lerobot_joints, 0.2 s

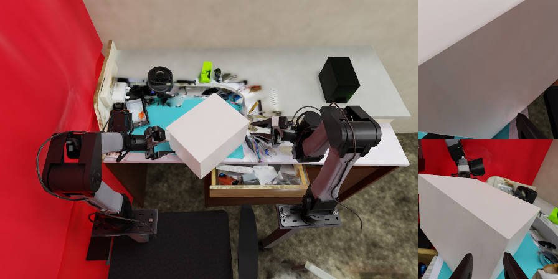R joints 0 107 21 86 -80 -17, 274 -139 125, 17 99 1, 95 -17 27, 33. L joints -2 87 31 -5 61 77, 261 160 64, 20 -88 -44, -96 -8 -27, 63. Camera -191 45 861, 50 -3 -86, -4 -100 1
{"right_j1.pos": -0.1, "right_j2.pos": 106.9, "right_j3.pos": 20.7, "right_j4.pos": 85.9, "right_j5.pos": -80.3, "right_j6.pos": -16.7, "right_grip.pos": 36, "left_j1.pos": -2.0, "left_j2.pos": 87.3, "left_j3.pos": 31.1, "left_j4.pos": -5.3, "left_j5.pos": 61.3, "left_j6.pos": 76.5, "left_grip.pos": 69}

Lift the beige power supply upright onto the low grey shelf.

{"right_j1.pos": -0.4, "right_j2.pos": 105.4, "right_j3.pos": 22.9, "right_j4.pos": 78.4, "right_j5.pos": -80.9, "right_j6.pos": -19.6, "right_grip.pos": 35, "left_j1.pos": -1.8, "left_j2.pos": 89.1, "left_j3.pos": 33.1, "left_j4.pos": -8.8, "left_j5.pos": 60.9, "left_j6.pos": 78.3, "left_grip.pos": 69}
